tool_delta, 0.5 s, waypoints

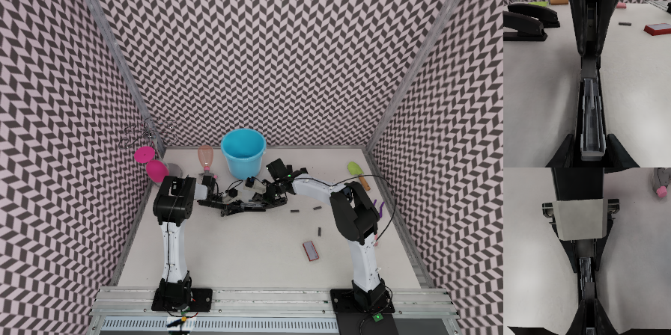R 1 807 486, -69 72 5, 9 1 100, 9. L -58 873 485, 92 38 -2, -1 -2 -100, 31. Camera 885, -1 77 64, 100 2 0

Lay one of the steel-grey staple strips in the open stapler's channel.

R505496513505505495495 L500500500500500500488
